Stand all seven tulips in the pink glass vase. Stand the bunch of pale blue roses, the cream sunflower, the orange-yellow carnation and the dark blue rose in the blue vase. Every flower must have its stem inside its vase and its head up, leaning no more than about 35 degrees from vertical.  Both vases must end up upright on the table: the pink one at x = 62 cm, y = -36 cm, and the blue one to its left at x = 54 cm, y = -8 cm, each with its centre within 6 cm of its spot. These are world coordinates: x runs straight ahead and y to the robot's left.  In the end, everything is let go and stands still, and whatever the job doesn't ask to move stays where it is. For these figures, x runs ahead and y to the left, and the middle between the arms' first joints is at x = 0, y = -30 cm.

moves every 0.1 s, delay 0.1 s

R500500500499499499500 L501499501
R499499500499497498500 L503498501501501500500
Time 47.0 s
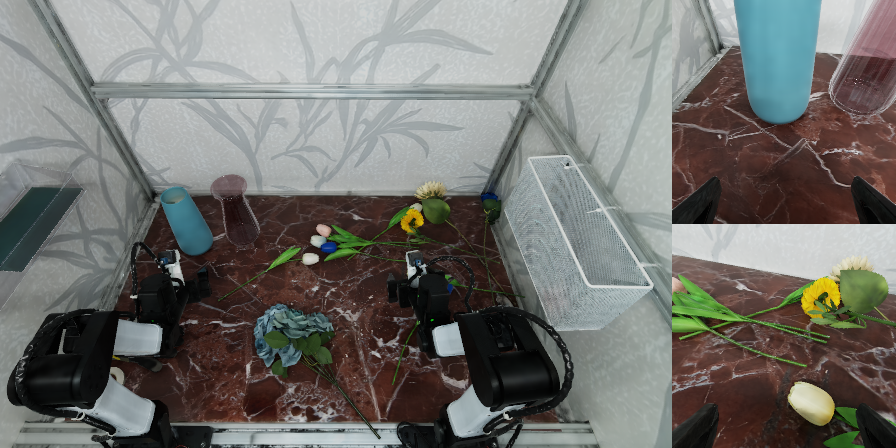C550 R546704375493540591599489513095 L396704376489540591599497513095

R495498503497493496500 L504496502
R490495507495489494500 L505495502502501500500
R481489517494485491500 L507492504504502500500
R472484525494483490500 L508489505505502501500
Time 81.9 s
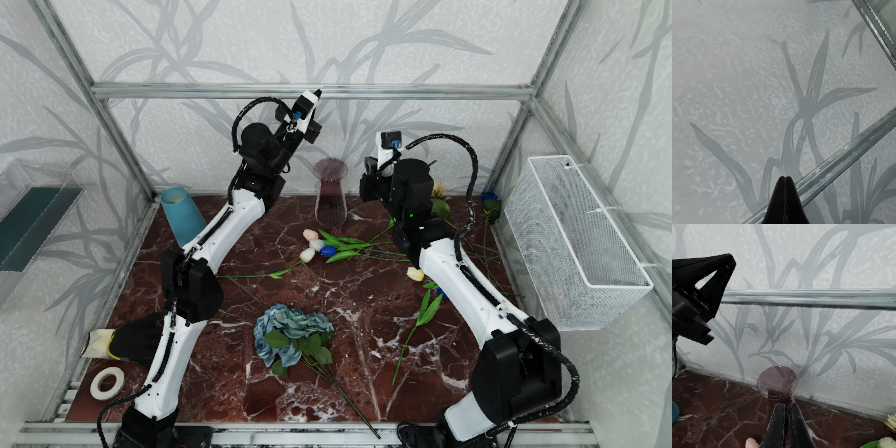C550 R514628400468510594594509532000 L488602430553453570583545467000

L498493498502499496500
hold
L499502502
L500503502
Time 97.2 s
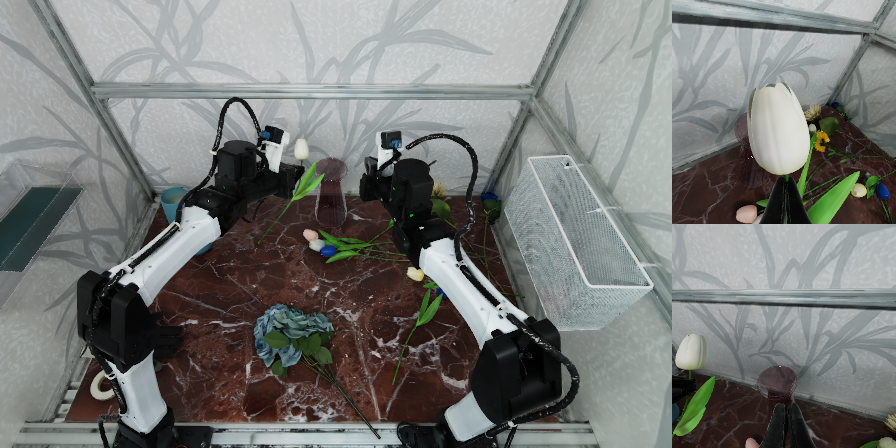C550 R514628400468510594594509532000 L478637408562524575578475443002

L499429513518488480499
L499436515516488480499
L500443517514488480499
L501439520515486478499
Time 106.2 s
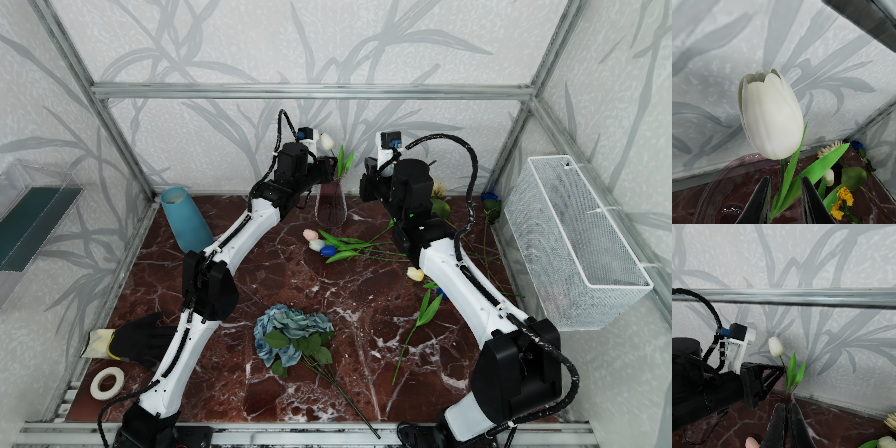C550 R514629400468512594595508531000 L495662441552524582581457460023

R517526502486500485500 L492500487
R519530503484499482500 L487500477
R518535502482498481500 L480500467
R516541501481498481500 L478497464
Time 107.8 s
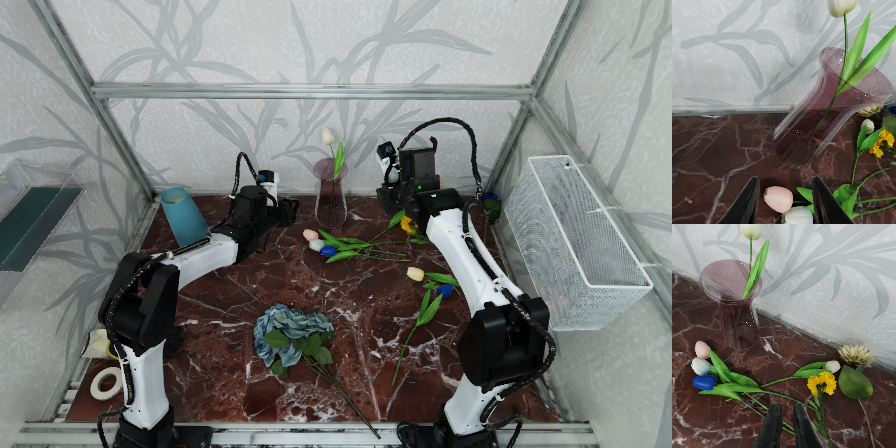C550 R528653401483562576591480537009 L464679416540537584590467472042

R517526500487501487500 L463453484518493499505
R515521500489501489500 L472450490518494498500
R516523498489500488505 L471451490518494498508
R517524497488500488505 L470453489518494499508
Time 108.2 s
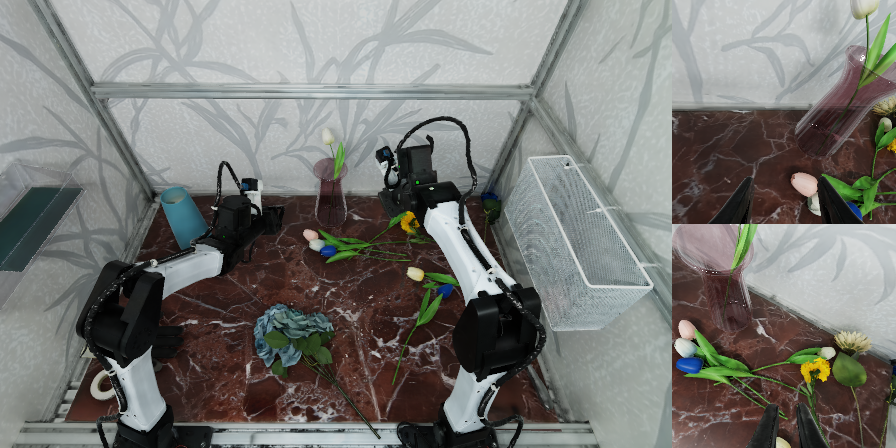C550 R532659402489570570589475539014 L454680412534535587593472476050

R518526498487500486500 L463459484517493500505
R515522498489500489500 L471456490517494499500
R516524497488500488505 L471455491518495500508
R517524496487500488505 L470456489518495500508
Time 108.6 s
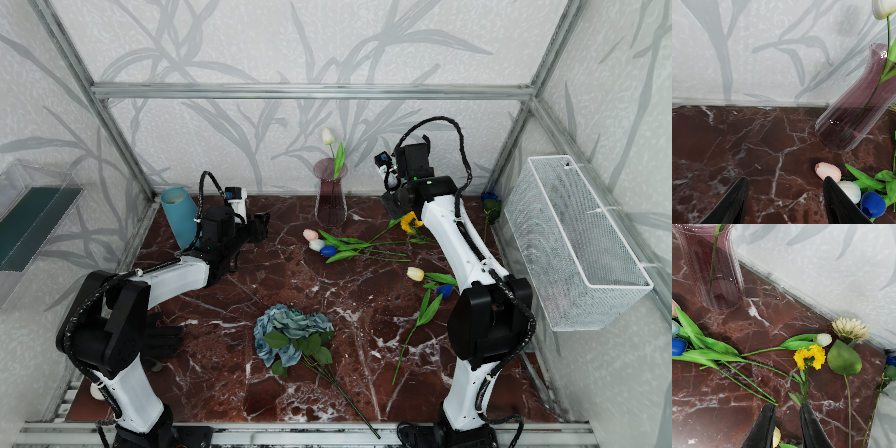C550 R535664402496577563586470542018 L443681407527534590595477480058

R519525498486501486500 L463461484518494501505
R517523497488501489500 L472458489517495500500
R517525495487501488505 L473458490518495501508
R518525494487500487505 L472458489518495501508
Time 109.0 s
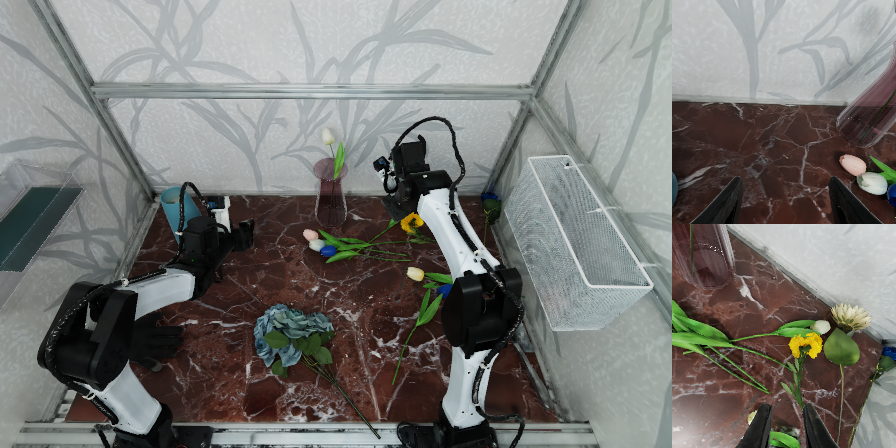C550 R538670403504583556583466545023 L432683402521532592597482485066

R520525496486500486500 L464462484517494502505
R517522495488500488500 L472461489517495501500
R518524494487501488506 L474460490517496502508
R519524493486501487506 L473462488518496502508
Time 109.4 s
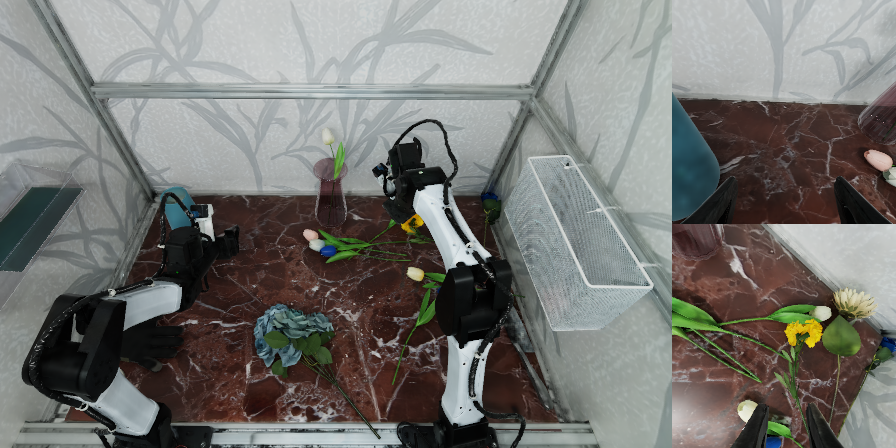C550 R541675403512587548579462548028 L421684397513530594599487490074

R520525495485500486500 L465465484517495503505
R518522494487500488500 L473463489517497502500
R519524492486500488500 L476461490517498503508
R520524491485500487500 L476462489518498503508
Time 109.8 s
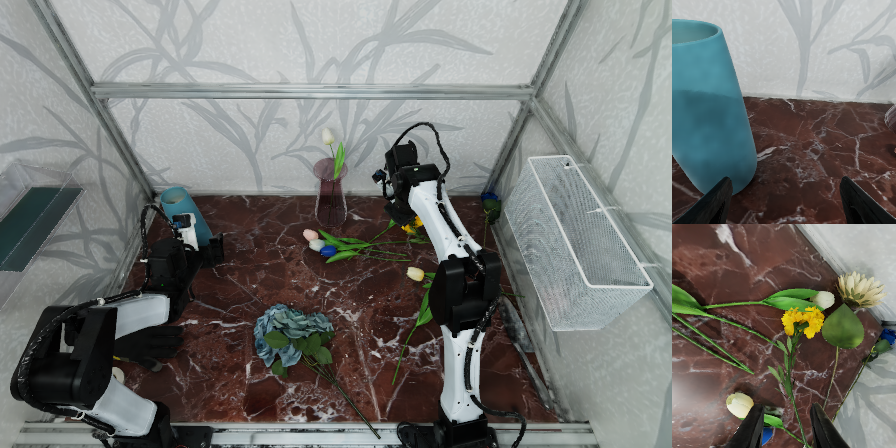C550 R545680404520589540575459552031 L409685393505528596600491497082

R520524493485500486500 L471465485517497504505
R518523492487501488500 L477464489517498503500
R518522490487501488500 L482462491517499503508
R517518490488501489500 L487462493517500503508
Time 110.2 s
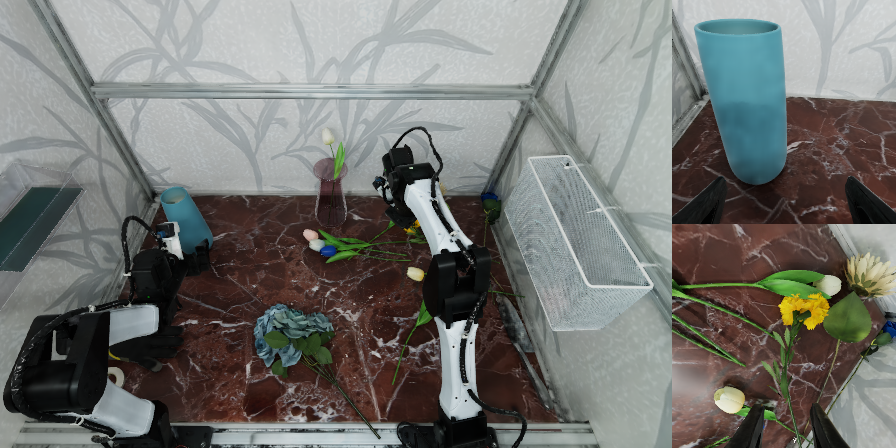C550 R548686404529590533571457556031 L399687388499526597600495502090

R515514492489500490500 L487463493516500503505
R514514492489500491500 L489463495516500503500
R513514491489500492500 L492463496516501503500
R513513490490500493500 L495463497515501503500
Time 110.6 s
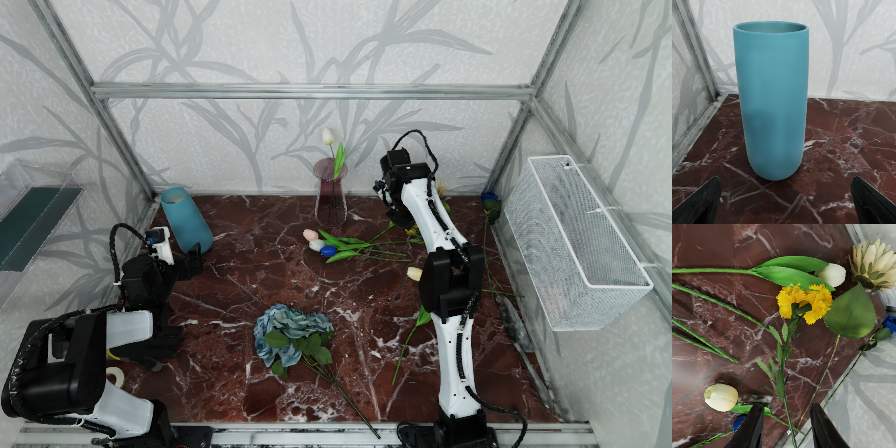C550 R550688405534589529569455557031 L393687385496524597600497505094

R512513490491500493500 L496464497515502503500
R512512490491500493500 L496464498514501502500
R511512491491500494500 L496465498514501502500
R511513492491500494500 L496465498514501502500
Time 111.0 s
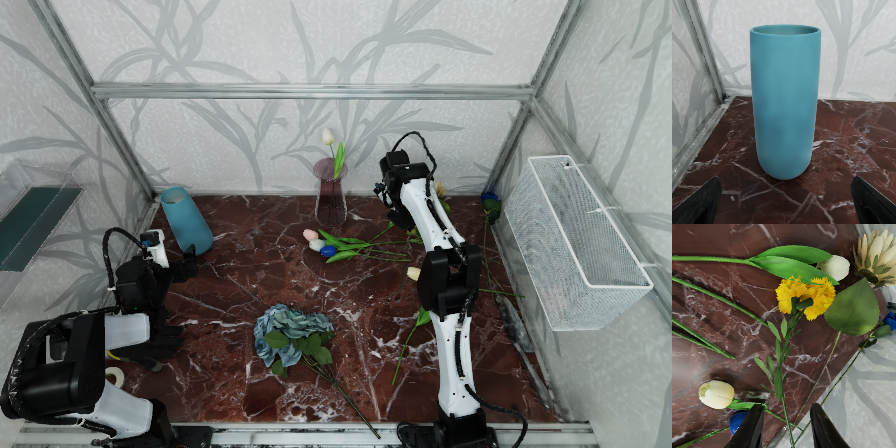C550 R551689405537589527567455559031 L390687384494522597600499506094

R510512491492501495500 L499466498513502502500
R509510491493501495500 L501466500513502502500
R508508491493501496500 L504466501513502502500
R508508491493500496500 L504465501513502501500
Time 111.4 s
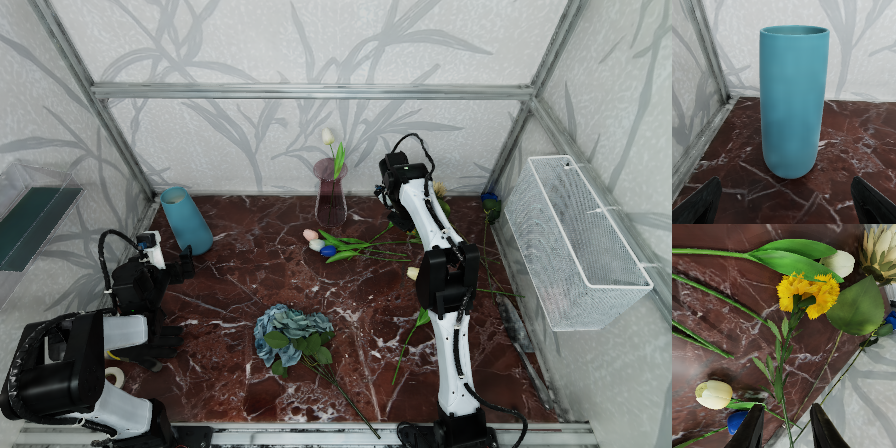C550 R551690405538589525566455559031 L389687384494521598600499506094

R507508492494500496500 L504466501512502501500
R507508491494500496500 L504467501512502501500
R507508492494500497500 L504470501511502501500
R505508494495500498500 L503478501508501500500
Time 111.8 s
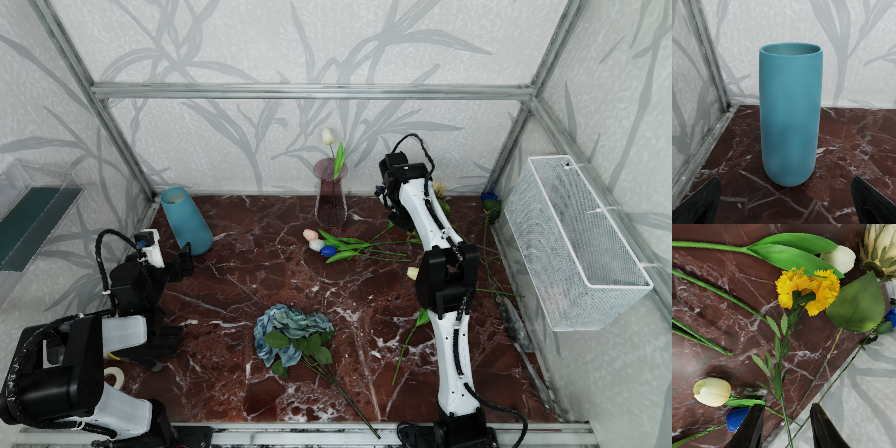C550 R552690404540589523566455560031 L390682384495514599600500505094

R503506495496500499500 L502489501504501500500
R501502498 L501496500
hold
R499497501
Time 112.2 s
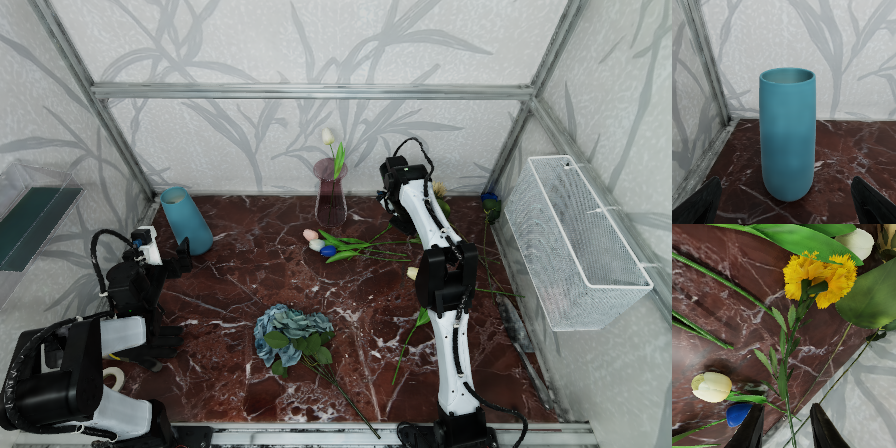C550 R554693402541589519565457562031 L390679384496510599600501504094

R499497501
R499497502
R499497502
R499497502
R499498501
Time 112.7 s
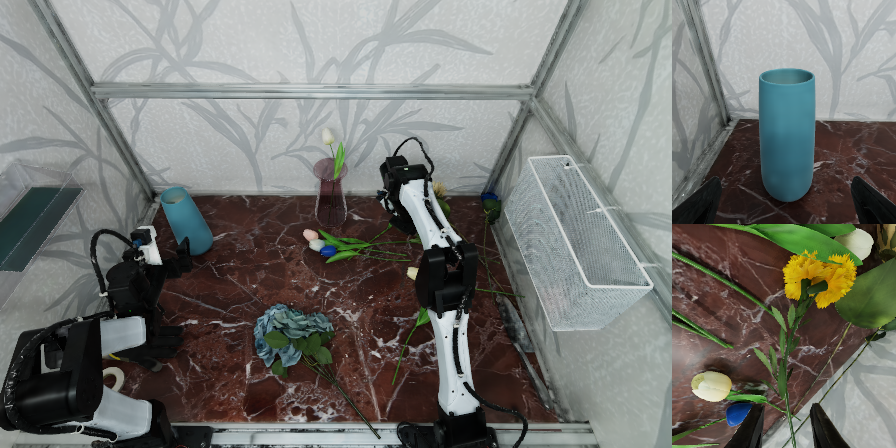C550 R554692403541589520565456562031 L390678384496510599600500504094

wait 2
R500502500500501500500 L500502505
R501504501500502500500 L500502510
R503508502499504499500 L500503524
R506513503498506499500 L499505537
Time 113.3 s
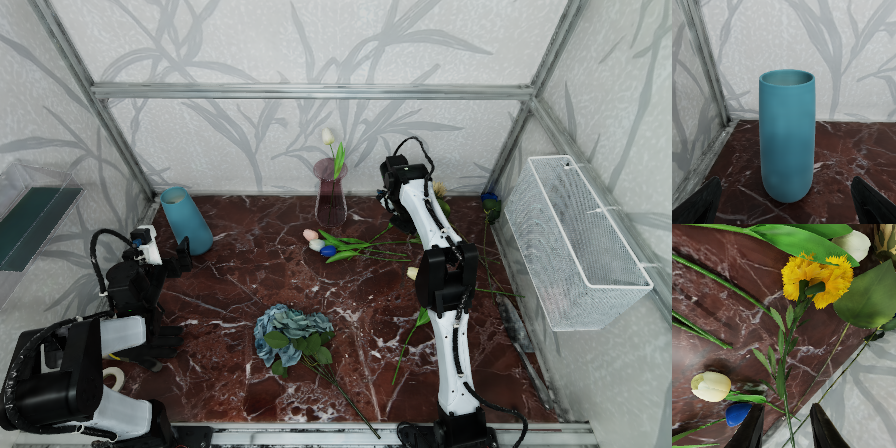C550 R553692403541589520565456562031 L390678386496510599600500504094

R508518502496508499500 L498507546
R511520500495509499500 L499507547
R511518498496508498500 L498506540
R512517496496508498500 L497507540
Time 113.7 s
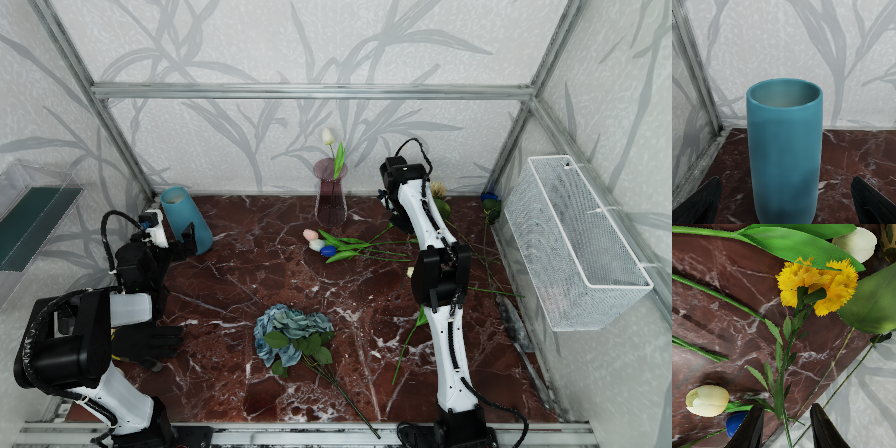C550 R555697406542589516569457559031 L390679400498510600600500502094

R512517496496507498500 L496509542
R510515498497506499500 L496511536
R510518498497505499500 L497513533498498499500
R511518498498504499500 L498515530497498499500
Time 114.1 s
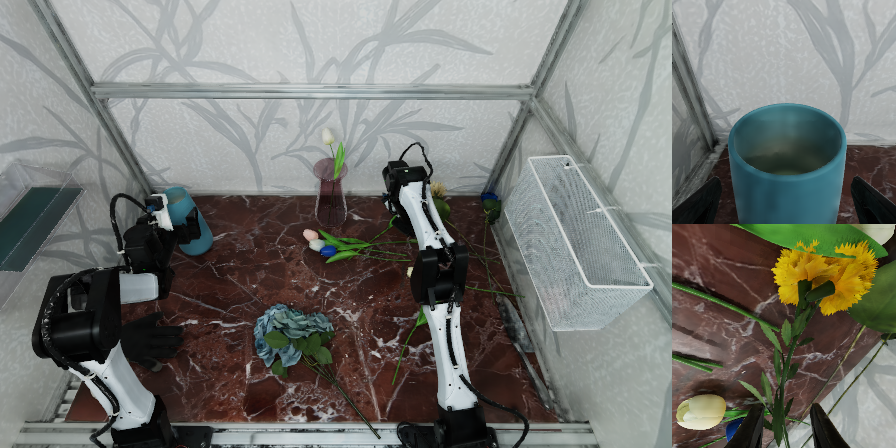C550 R558701405544589511571458557031 L389678411497508600600500503094

R508514498499503499500 L498514523497498499500
R505510499 L499514514497498500500
R503498502503502500500 L499513506497498500500
R501494503503502500500 L500513505497499500500
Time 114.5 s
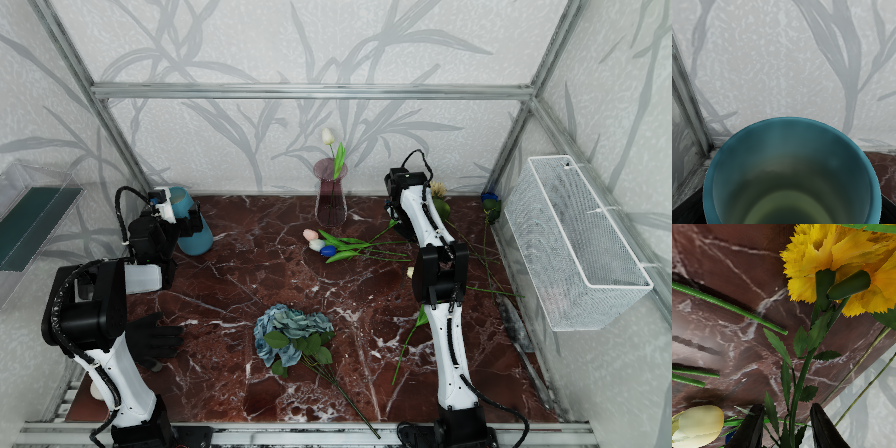C550 R559706404544589508571460557031 L389679416497508600600500503094

R501495501503502500470 L500512505497499500460
R502494500502502500470 L500512505497499500460
R502496500501501499488 L499512503497498500460
R501494499 L498512502497499500460
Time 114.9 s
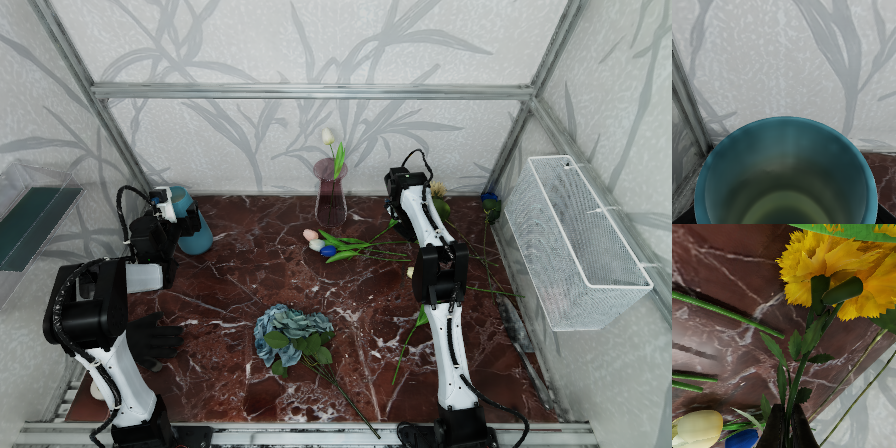C550 R560707405544589508572459556004 L389679417497508600600500503080

R501494499 L499511501497499500460
R501495499 L499511500497499500490
R501495499 L499511499496499500490
R500495500 L499511499496499500490
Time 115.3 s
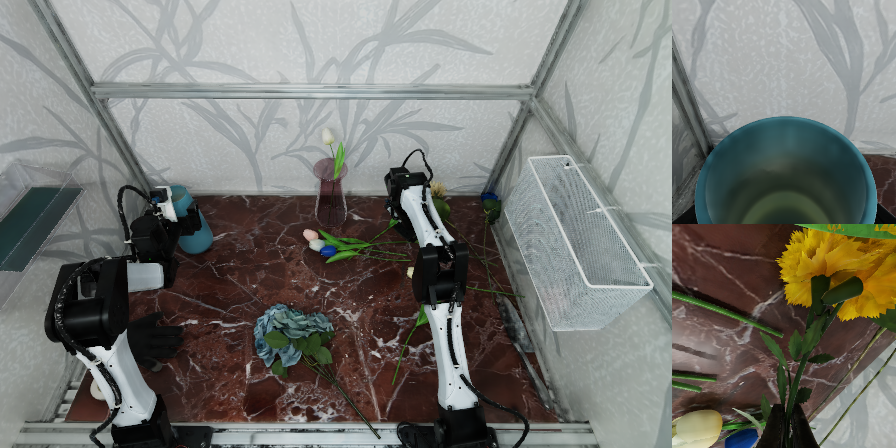C550 R560706405545589508572458556004 L389679417496507600600500504080

R500493500 L499509499496500500490
R500492500 L499508499496500500490
R500488500502500501498 L499503499496500500490
R499486498 L500499499496500499490
